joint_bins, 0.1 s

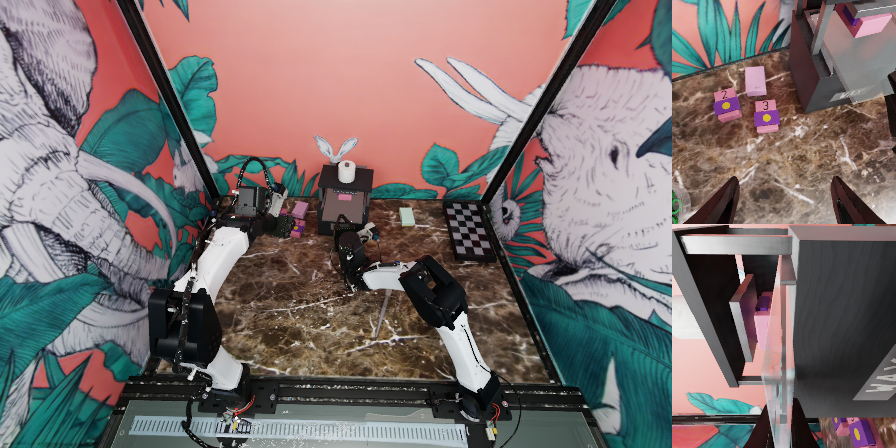R joints 44 131 81 49 36 91, 505 41 152, 99 13 -3, -2 -2 -100, 8. L joints -6 91 77 -30 12 9, 444 223 204, 67 -28 -69, -36 -93 3, 70. Camera -115 53 863, 64 1 -77, 2 -100 1

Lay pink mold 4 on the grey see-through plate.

128 129 129 128 128 128 14 128 128 127 129 128 128 187
